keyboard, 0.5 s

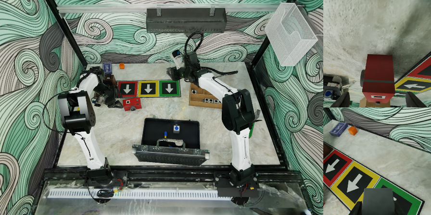R 41 727 678, -58 55 60, 79 20 58, 32. L -243 813 534, 47 88 4, -18 5 98, 65. Camera 888, -1 85 52, 100 2 0

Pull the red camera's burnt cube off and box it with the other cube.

R> d103 f60 s39 k1 e27 l7 x16 L> d1 r1 w1
